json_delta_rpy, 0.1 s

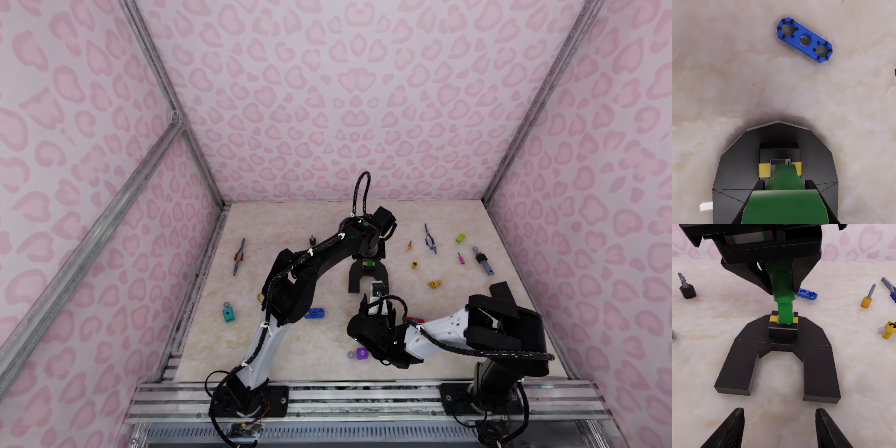R 257 -41 77, 93 0 -36, 0 -100 0, 46. L 407 -41 91, 37 -14 -92, -7 -99 13, 27. Camera -133 67 872, 66 0 -75, -1 -100 -1

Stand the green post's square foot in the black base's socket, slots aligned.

{"right": {"grip": 0.49}, "left": {"position": {"x": 0.1, "y": 0.6, "z": 0.0}, "grip": 0.00}}
